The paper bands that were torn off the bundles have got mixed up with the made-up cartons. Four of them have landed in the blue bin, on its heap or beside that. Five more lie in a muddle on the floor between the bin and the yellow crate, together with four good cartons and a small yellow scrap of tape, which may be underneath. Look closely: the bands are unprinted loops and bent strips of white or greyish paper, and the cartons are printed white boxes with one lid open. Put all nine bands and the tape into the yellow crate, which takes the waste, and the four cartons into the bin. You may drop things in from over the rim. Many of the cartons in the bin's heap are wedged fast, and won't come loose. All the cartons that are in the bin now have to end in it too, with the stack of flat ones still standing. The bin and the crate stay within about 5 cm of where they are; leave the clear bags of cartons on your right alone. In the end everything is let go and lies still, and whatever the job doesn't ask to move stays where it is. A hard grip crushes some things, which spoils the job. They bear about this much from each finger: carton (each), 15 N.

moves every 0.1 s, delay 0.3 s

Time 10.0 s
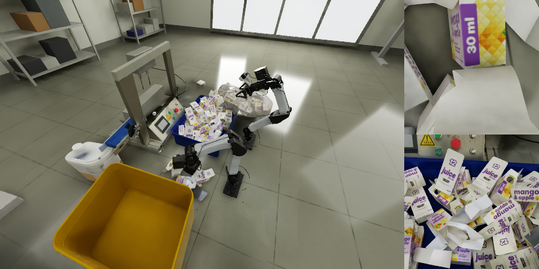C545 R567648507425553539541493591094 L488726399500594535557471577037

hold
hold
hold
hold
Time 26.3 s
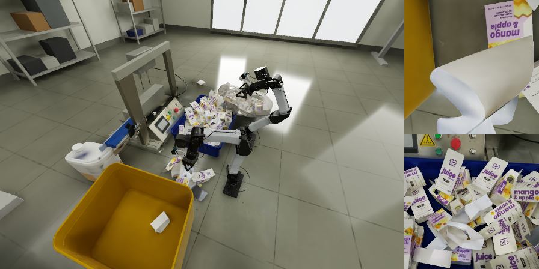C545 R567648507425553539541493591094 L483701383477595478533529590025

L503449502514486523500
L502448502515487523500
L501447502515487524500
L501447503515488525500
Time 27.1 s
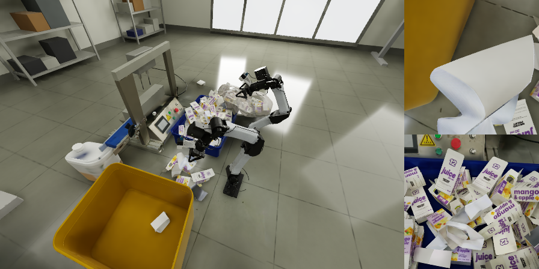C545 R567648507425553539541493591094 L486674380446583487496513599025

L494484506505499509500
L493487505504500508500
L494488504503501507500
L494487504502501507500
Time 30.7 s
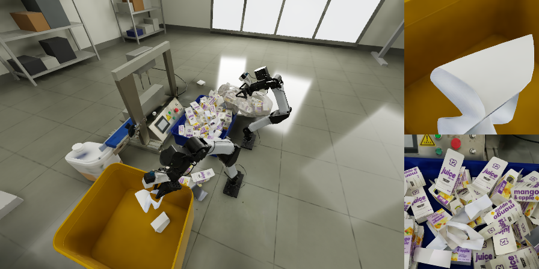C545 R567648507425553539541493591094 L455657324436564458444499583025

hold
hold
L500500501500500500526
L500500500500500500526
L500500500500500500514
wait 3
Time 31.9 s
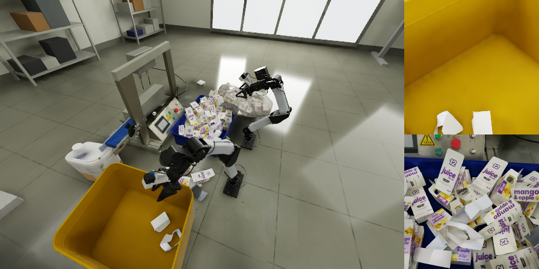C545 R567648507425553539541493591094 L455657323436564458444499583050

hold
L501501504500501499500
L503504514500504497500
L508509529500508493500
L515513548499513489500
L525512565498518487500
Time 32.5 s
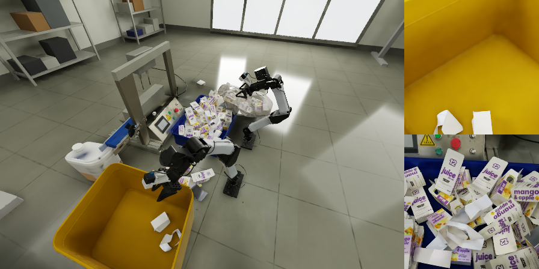C545 R567648507425553539541493591094 L455657323436564458444499583050

L536513576497522485500
L546519578497525483500
L553529577497527480500
L558538573497528479500
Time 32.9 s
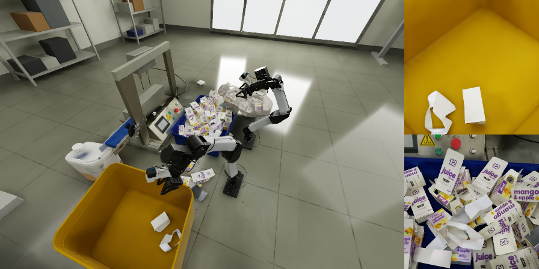C545 R567648507425553539541493591094 L458664337439572467456504590050

L562543568497528478500
L564544560497528479500
L561540551497526482500
L556537541497523484500
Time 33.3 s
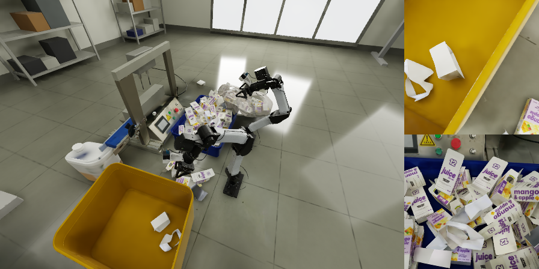C545 R567648507425553539541493591094 L473672360445581481484512598050

L547531531498518486500
L534522520498513490500
L522513511499508493500
L515508506499504495500
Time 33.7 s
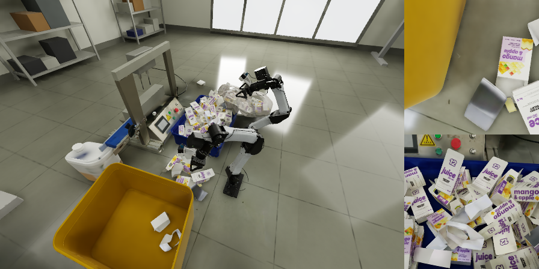C545 R567648507425553539541493591094 L490684375455589491511516598050

L512505504500503496500
L511505504500502496500
L511505504500502496500
L511505504500501496500
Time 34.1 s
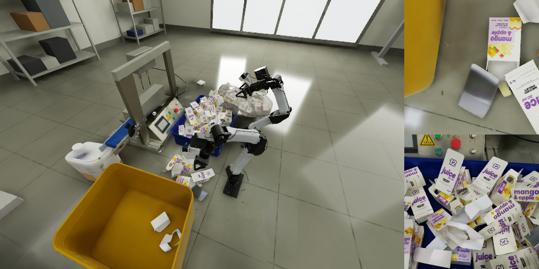C545 R567648507425553539541493591094 L494687378458590492519517597050

L510504504500501496500
L508503502
L504501501
L502501500
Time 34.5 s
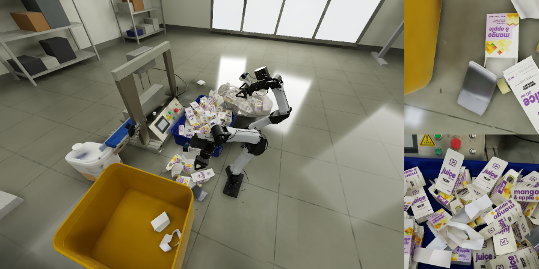C545 R567648507425553539541493591094 L496688379459591493521517596050

hold
hold
hold
L498502499
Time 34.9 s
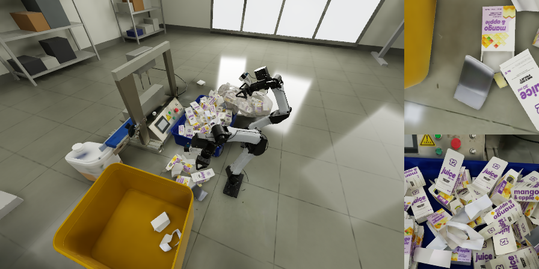C545 R567648507425553539541493591094 L497688379461592493522516596050

L497509498501502500500
L494519495503505500500
L491529492504509501500
L487536490505513504500
L485542490506517507500
L484544490507520511500
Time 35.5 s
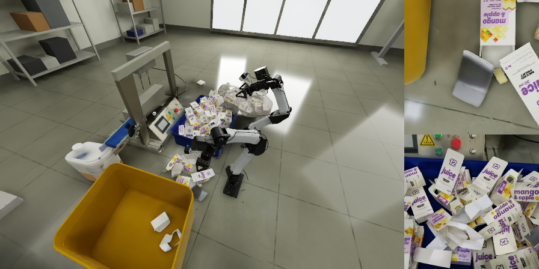C545 R567648507425553539541493591094 L498693378465594495524514596050

L485544490507521515500
L487543491505522519500
L489541493504522522500
L491535495502521524500
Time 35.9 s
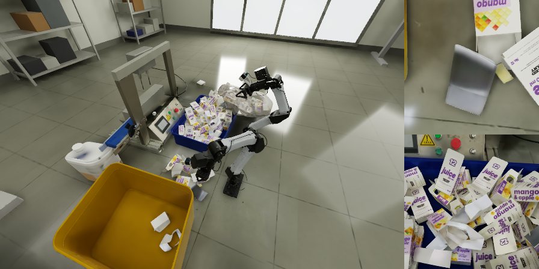C545 R567648507425553539541493591094 L499711373467594505533506594050

L491529497500519525500
L491521499499517524500
L490513500498515522500
L489503500498511518500
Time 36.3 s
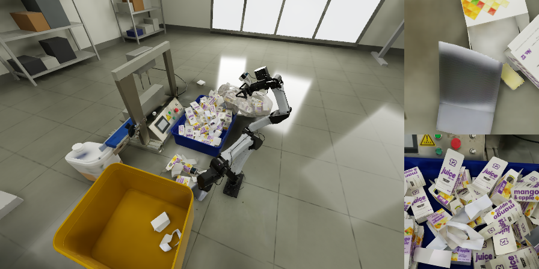C545 R567648507425553539541493591094 L502729371459590517546504589050

L488496501498508514500
L489493501499505510500
L491493501500504508500
L494494503502503506500
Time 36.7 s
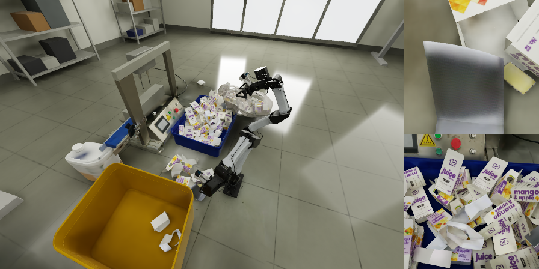C545 R567648507425553539541493591094 L502736370449583521554512583050

L495495503503502505500
L496495503503501504500
L496496502502501503500
L497498502
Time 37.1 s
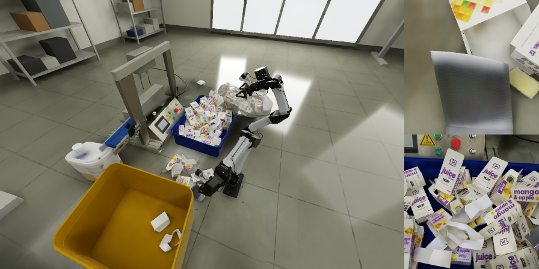C545 R567648507425553539541493591094 L501735370446581521556516581050

L498499501
hold
hold
hold
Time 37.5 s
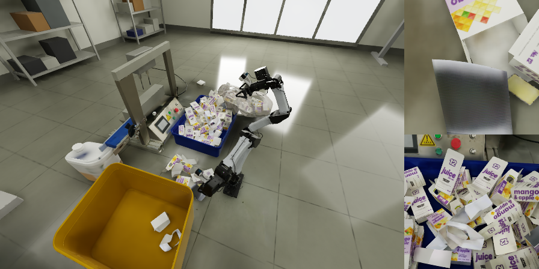C545 R567648507425553539541493591094 L500734371444579523556516581050

hold
L493513503502497499538
L486522505504494498538
L484527505505493498519
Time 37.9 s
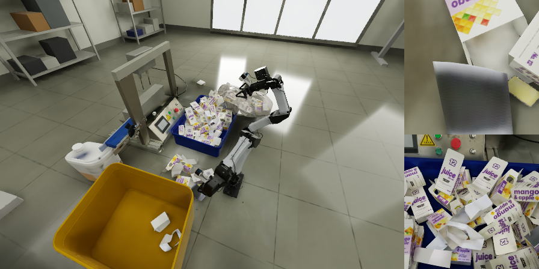C545 R567648507425553539541493591094 L499734371443579523556516581050

L483523501503493498500
L482517495499493500500
L484514494497494501500
L487512495497495500500
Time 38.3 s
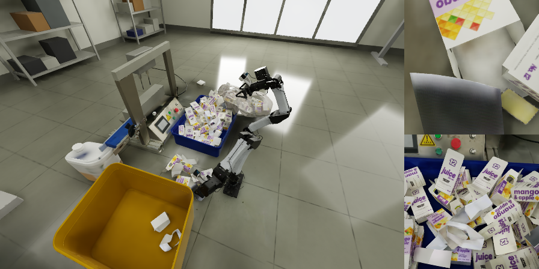C545 R567648507425553539541493591094 L497741374445579528556510582088

L490510494497495500500
L491509494497496500500
L493509495497496499500
L494510496497497499500
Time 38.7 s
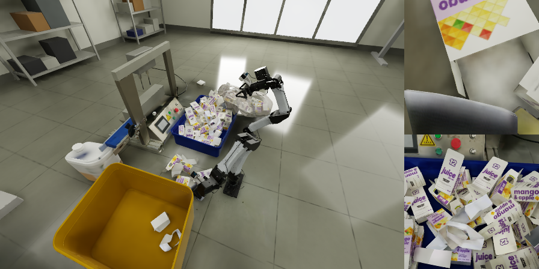C545 R567648507425553539541493591094 L493745375444578527554510584088

L494510497497497499500
L495508496498497499500
L497506496498497499495
L498503495498497499495
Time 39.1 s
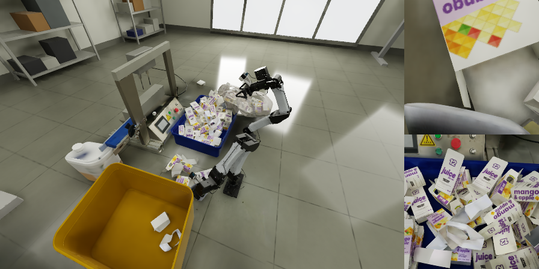C545 R567648507425553539541493591094 L490747375443578526553511584088

L499502495498497499495
L500503496498497498495
L500503496498497498495
L501503497498498498495
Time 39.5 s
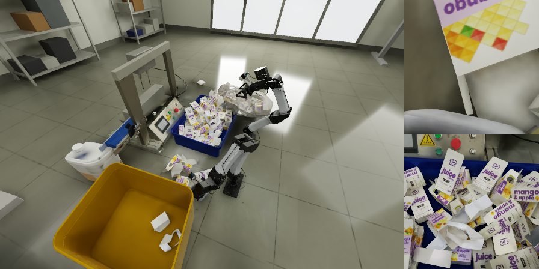C545 R567648507425553539541493591094 L489748375443578526553511584083

L501502498499499499495
L501502499499499499495
L501501500500500499495
L500501500500500500495
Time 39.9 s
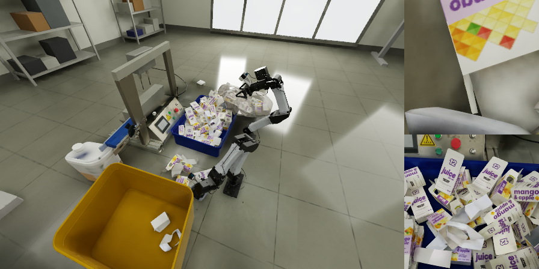C545 R567648507425553539541493591094 L489749374443579524551512585076

L500500500500500500495
L500500500500500500495
L500499500500500500495
L500499500500500500495
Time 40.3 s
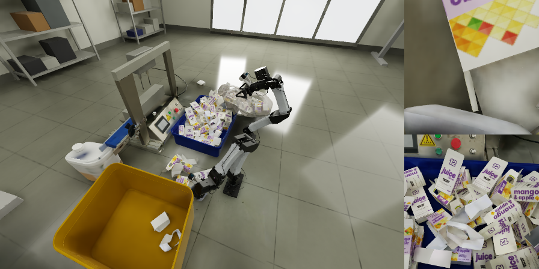C545 R567648507425553539541493591094 L489749374444579523551512585070

L500499500500500500508
hold
hold
hold
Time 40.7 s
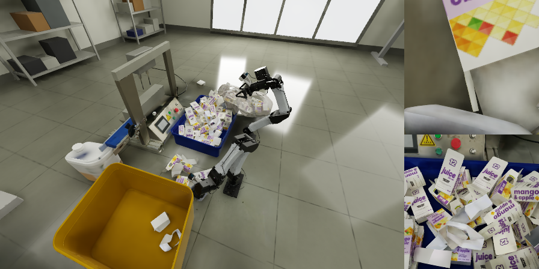C545 R567648507425553539541493591094 L489749374444579523551512585068

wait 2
L505484498500498500500
L510468496500496500500
L512449496500493500500
L512438495500491499500
L513435502502488496500
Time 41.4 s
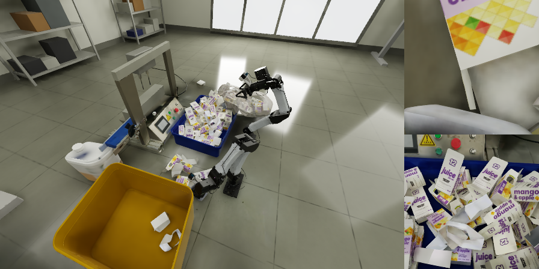C545 R567648507425553539541493591094 L490748375444580523551511585068

L514437507503486493500
L512438511504485492500
L510438513505484493500
L509437511505482494500
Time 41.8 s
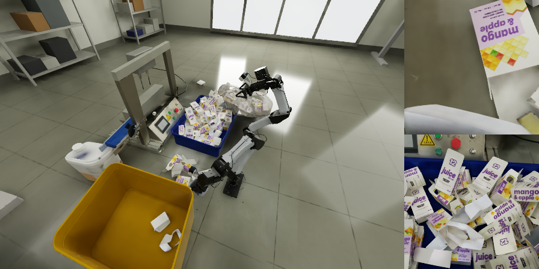C545 R567648507425553539541493591094 L491726372438577514542517589068

L509437510504480496500
L508435509504479498500
L507436507505478500500
L506436505506478501500
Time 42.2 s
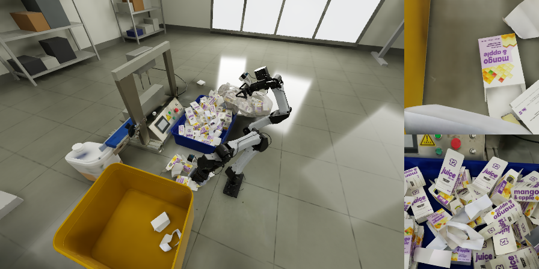C545 R567648507425553539541493591094 L491703376438578508532515594068

L505436504506478503500
L503437504507478504500
L503437503508478505500
L504460499506483503500
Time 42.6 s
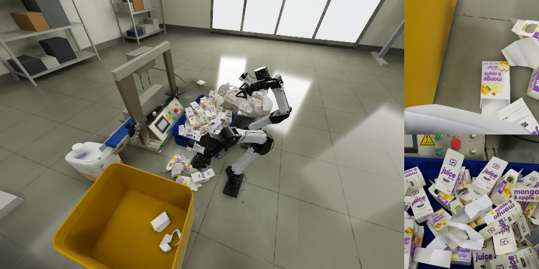C545 R567648507425553539541493591094 L492679381433574501516513598068

L505483495504487501500
L505504494502492497500
L503503494500495498500
L500500495499497500500
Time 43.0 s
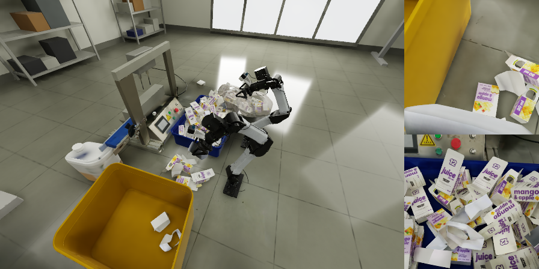C545 R567648507425553539541493591094 L491660384429570497501506600068

L499499496
L498499497
L498499498
L498498499
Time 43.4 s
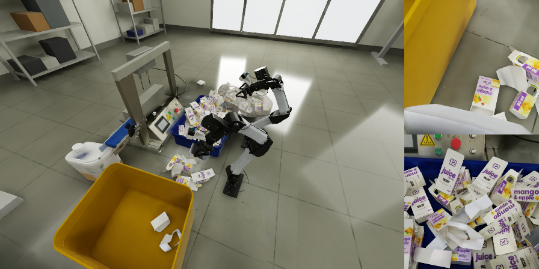C545 R567648507425553539541493591094 L493661384431572494497505600068

L498498499
L498498500
L498498500
L499498500
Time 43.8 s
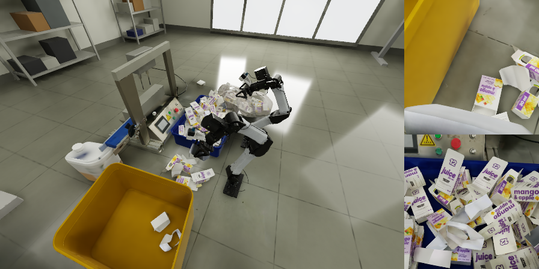C545 R567648507425553539541493591094 L493661383431572493496506600068

L499498500
hold
hold
hold
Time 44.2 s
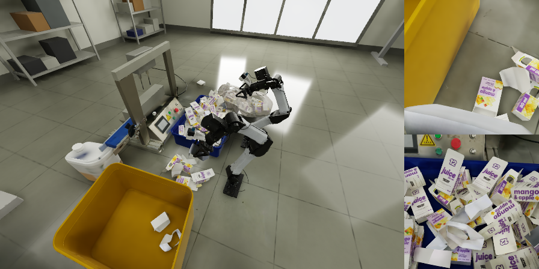C545 R567648507425553539541493591094 L492661383431572493496506600068

L496498497500499500500
L485493489501496501500
L469487475501491502500
L453479460501486505500
L439481444502482505500
L435484429502479506500
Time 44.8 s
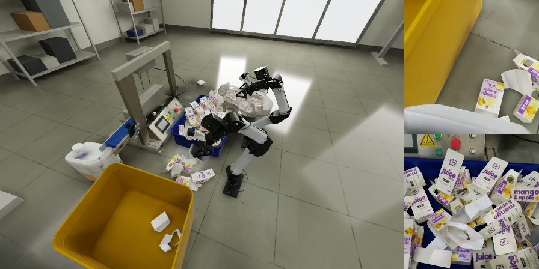C545 R567648507425553539541493591094 L491660381430571491493506600068

L437488417502478507500
L446490411501478509500
L456493411500479510500
L466499417500482509500
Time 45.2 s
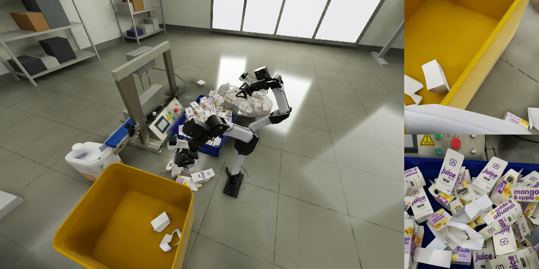C545 R567648507425553539541493591094 L470657362432570478473504596068

L476502431500485507500
L484501453500490505500
L491497477499495504500
L496495492499498503500
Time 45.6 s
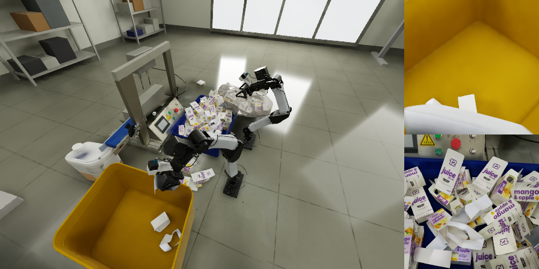C545 R567648507425553539541493591094 L457657336434566465454501589068

L498495497
L499496498
L499497498
L500497498
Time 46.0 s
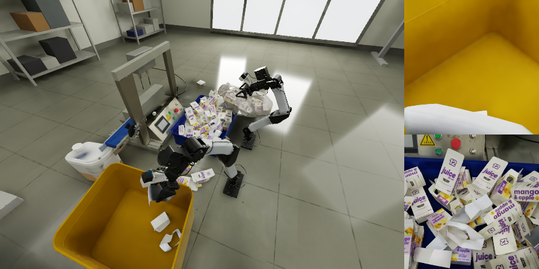C545 R567648507425553539541493591094 L452658325435564459447500585068

L500497498
L500498498
L500498499
hold
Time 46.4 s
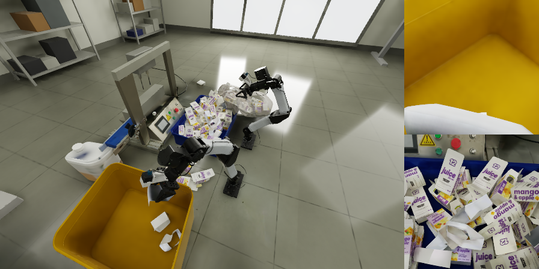C545 R567648507425553539541493591094 L452658325435564459447500585068

hold
hold
hold
hold
L500501499500500500522
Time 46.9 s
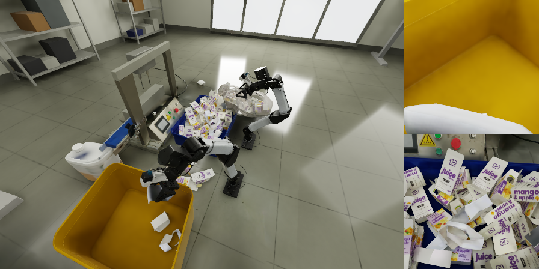C545 R567648507425553539541493591094 L452657325434563459446499584068

L500501499500500500522
L500501499500500500512
hold
hold
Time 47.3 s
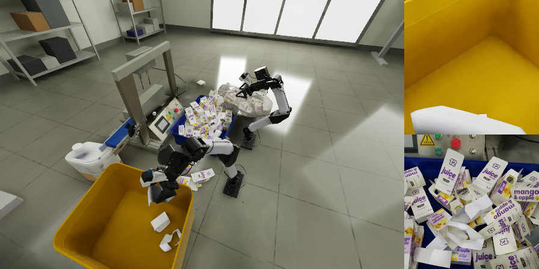C545 R567648507425553539541493591094 L452657325434563458446499584083

L500502501
L500502501
L500502501
L500502501
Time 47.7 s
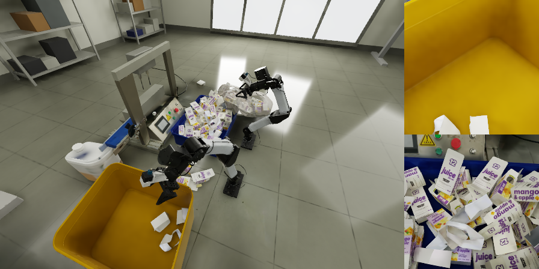C545 R567648507425553539541493591094 L452656324434562458446499584089

hold
hold
hold
hold
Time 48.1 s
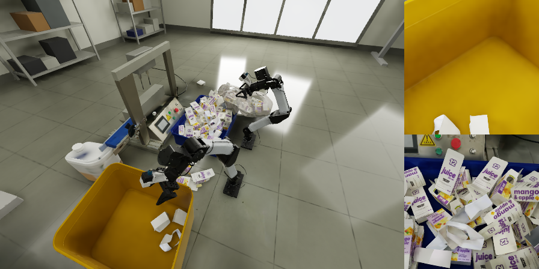C545 R567648507425553539541493591094 L452657324434563458446499584089

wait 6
L499501508501502499500
L495506527501507496500
L492514555502514492500
L493523586503523487500
L502528607503529483500
L516532616502533480500
